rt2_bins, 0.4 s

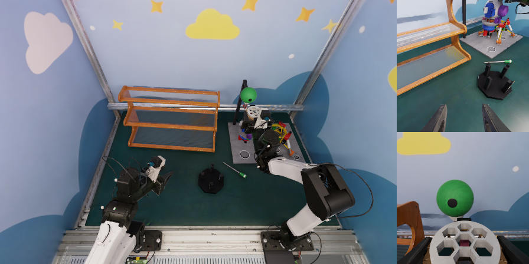R 462 -196 294, 98 2 18, 3 -100 -3, 78. L 222 187 199, 73 -59 -34, -63 -78 0, 44. Camera -138 74 882, 64 -2 -77, 0 -100 2

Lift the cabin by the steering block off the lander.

0 131 137 113 126 131 130 86 128 128 128 128 128 128 134
